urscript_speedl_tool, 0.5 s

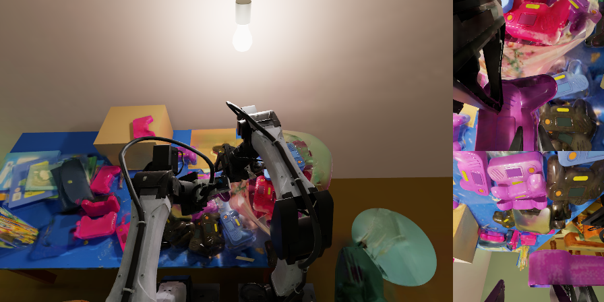R -40 597 401, -62 78 -6, 20 8 -98, 39. L -63 606 342, 53 77 35, 18 30 -94, 12. Camera 817, -2 77 64, 100 3 0

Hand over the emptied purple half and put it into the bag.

speedl(in_tool([0.002, 0.000, 0.002, 0.00, 0.00, 0.00]), a=5) # right
rq_move(150) # right
speedl(in_tool([0.000, 0.000, 0.000, 0.00, 0.00, 0.00]), a=5) # left
rq_move(255) # left
